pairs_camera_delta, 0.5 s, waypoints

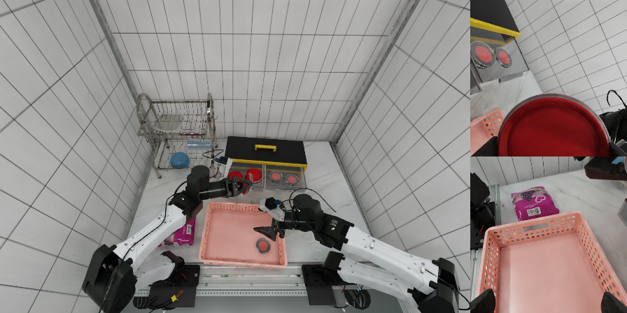R 89 227 691, -87 11 48, 29 -69 67, 78. L 41 104 697, 95 -10 31, 28 -21 -94, 81. Camera 886, 0 -64 -77

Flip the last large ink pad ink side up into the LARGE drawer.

R: position x=+35 y=+121 z=+86 rotation rx=-6.1 ry=+28.2 rz=-38.4 grip=-1 | L: position x=-22 y=-22 z=+86 rotation rx=+28.3 ry=-17.6 rz=+34.0 grip=-10
